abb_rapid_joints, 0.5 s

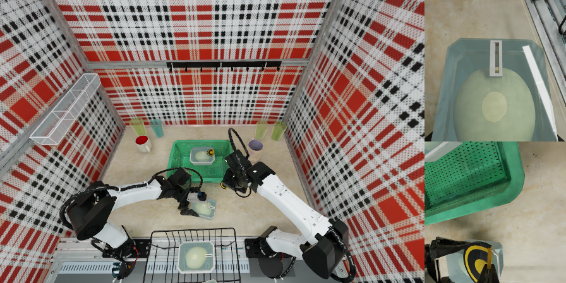R joints 36 68 64 -60 -2 59, 219 -140 176, 32 28 -90, -31 -87 -38, 2. L joints -46 92 48 -22 37 48, 159 -3 57, -20 -66 -73, -97 23 6, 80. Camera -123 -72 866, 65 1 -76, 0 -100 -1
T_ROB_R: MoveAbsJ [36.1,68.3,63.8,-60.1,-2.0,58.6], vmax, fine, tool0;
T_ROB_R: g_MoveTo 2.0;
T_ROB_L: MoveAbsJ [-45.6,91.9,48.1,-21.8,37.4,47.9], vmax, fine, tool0;
T_ROB_L: g_MoveTo 79.8;

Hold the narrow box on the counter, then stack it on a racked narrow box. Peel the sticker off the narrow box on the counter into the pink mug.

T_ROB_R: MoveAbsJ [8.5,91.5,87.3,-66.0,-6.8,40.4], vmax, fine, tool0;
T_ROB_R: g_MoveTo 0.0;
T_ROB_L: MoveAbsJ [-47.2,83.6,76.0,-69.9,45.3,69.7], vmax, fine, tool0;
T_ROB_L: g_MoveTo 68.9;
